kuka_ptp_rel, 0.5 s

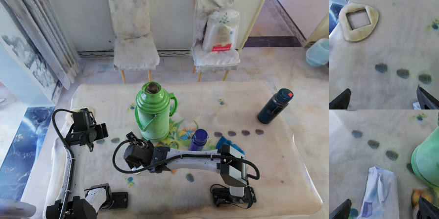R joints 76 110 85 -31 26 31, 190 154 137, 54 40 -74, 59 -80 0, 91. L joints 9 63 52 -46 -3 -5, 279 357 170, 54 15 -83, 27 -96 0, 91. Camera -122 46 970, 54 -3 -84, -4 -100 1

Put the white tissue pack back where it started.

R: PTP_REL {A1 0.00, A2 1.28, A3 0.75, A4 0.10, A5 0.06, A6 0.78}
R: GRIP(91.8)
L: GRIP(91.8)
